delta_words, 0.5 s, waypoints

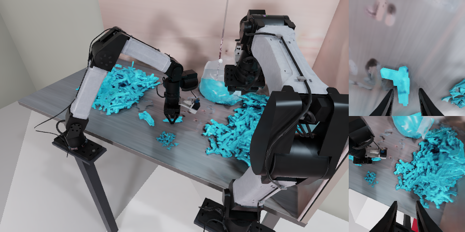R 190 334 550, 4 87 49, 100 1 -8, 33. L -9 585 730, -2 100 -1, -6 -1 -100, 43. Camera 602, 0 62 79, 100 0 0

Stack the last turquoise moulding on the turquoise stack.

R right 0 open 1 L right 2 down 3 away 2 tipaway 1 tipright 1 open 1
